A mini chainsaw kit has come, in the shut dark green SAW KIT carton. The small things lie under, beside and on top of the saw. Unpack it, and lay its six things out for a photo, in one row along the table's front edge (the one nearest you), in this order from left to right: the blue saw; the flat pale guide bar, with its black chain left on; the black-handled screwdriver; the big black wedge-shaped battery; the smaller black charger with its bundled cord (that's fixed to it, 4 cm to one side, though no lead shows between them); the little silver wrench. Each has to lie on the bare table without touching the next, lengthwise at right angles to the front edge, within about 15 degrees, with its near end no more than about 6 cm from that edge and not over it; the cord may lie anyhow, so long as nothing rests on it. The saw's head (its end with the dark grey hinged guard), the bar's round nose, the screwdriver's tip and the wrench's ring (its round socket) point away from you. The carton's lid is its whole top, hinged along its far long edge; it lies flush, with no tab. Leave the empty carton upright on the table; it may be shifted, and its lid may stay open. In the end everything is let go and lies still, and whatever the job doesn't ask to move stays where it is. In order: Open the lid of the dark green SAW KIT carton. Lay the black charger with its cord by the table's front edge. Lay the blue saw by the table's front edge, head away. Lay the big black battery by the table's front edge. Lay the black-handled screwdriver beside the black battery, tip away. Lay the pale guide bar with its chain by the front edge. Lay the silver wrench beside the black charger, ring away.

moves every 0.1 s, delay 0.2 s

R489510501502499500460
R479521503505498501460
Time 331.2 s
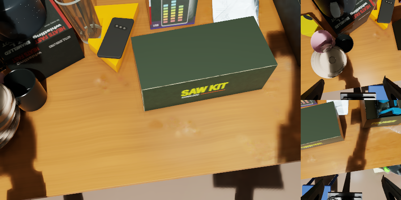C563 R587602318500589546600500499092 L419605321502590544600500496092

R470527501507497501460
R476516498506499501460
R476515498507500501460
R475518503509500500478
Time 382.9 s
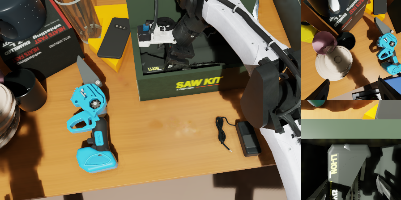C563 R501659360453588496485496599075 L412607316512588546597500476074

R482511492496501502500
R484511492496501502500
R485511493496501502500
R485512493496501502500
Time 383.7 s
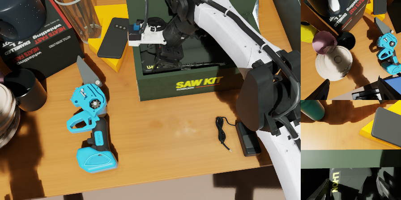C563 R494658360448585498486494599075 L412607316512588546597500476074

R494512494496500500500
R494511493496500500500
R495510494497500499500
R497508495
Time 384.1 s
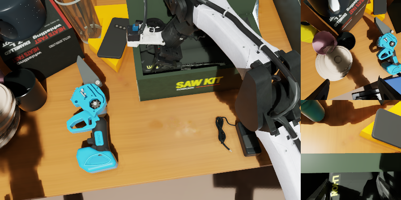C563 R493659360447585497486495599075 L412607316512588546597500476074

R500505497
R502503500
R502501500
R502499500
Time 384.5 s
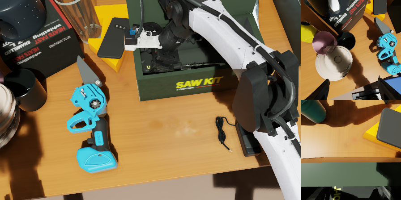C563 R492662359448585495486497599075 L412607316512588546597500476074

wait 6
R501499501
R501498501
R501498501500501500460
R501498502501501500460
R501498501500500500460
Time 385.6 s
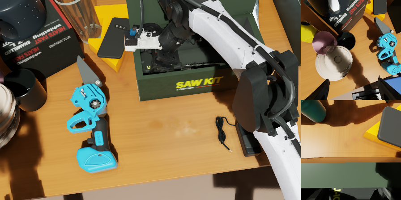C563 R492662358448585495486498599072 L412607316512588546597500476074

R501499501500501500460
R500498502501500500460
R499491503502500501490
R498483506503500502490
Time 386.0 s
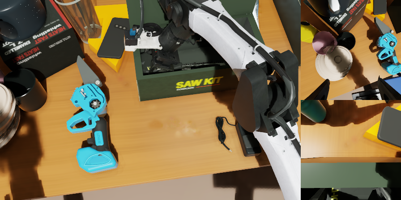C563 R492662358448585495486498599069 L412607316512588546597500476074

R498468506506501503490
R496454508509502506490
R502442504510504506490
R508428500510505507490
R507430499510504507490
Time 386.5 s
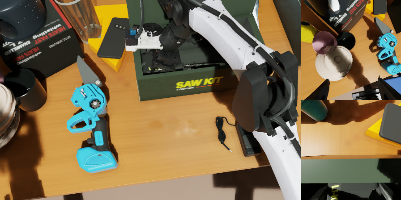C563 R493661358450586494488500599069 L412607316512588546597500476074

R505419498513504509490
R504415494513504510490
R499412491514505511490
R496427494512504510490
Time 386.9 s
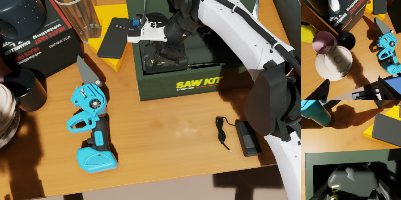C563 R495649356448586500491495599069 L412607316512588546597500476074

R493426492512504510490
R493445494509503508490
R493457495508501507490
R493462496508500506490
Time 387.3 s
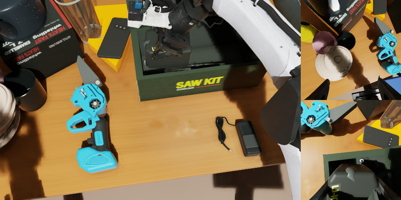C563 R496634355444583509497488599069 L412607316512588546597500476074

R493464496508499506490
R493464495508498506490
R493463495508498506490
R494466495507498506490
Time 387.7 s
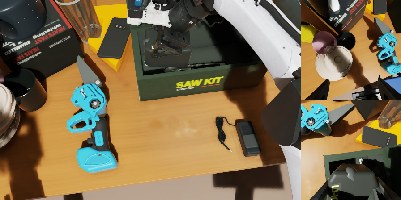C563 R496633355444582510499487599069 L412607316512588546597500476074

R495474497505499505490
R497485499503499503490
R498496500
R498500501
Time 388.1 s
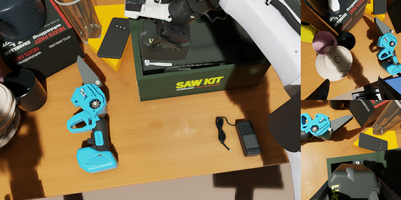C563 R495624354441579515499481598069 L412607316512588546597500476074

R498500501
R498500501
R498501501
R499503501
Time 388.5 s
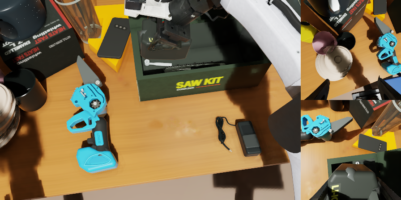C563 R494623354440579515499480598069 L412607316512588546597500476074

R499504501
R500504501
R500505501
R500506501
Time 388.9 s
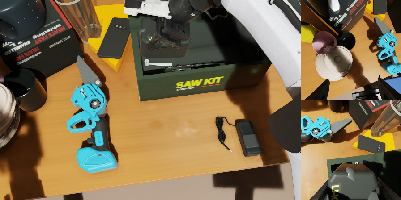C563 R494622354440578516499480598069 L412607316512588546597500476074

R500506501
R507502489497508498490
R515499477495515497490
R523498464493522497490
R527487461495526498490
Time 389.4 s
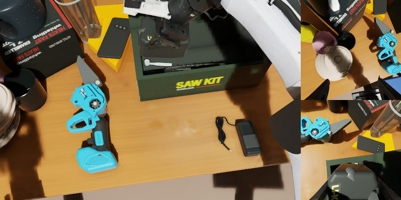C563 R494626352441579515502483598069 L412607316512588546597500476074

R529485462497529499490
R531493464496530499490
R532505466494531498490
R533513468493532498490
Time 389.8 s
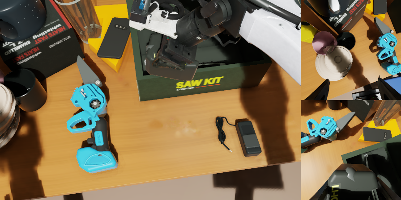C563 R500622339445580525524487596069 L412607316512588546597500476074

R532518471494532498490
R533519473495532498490
R532524477495533498490
R533530480496533499490
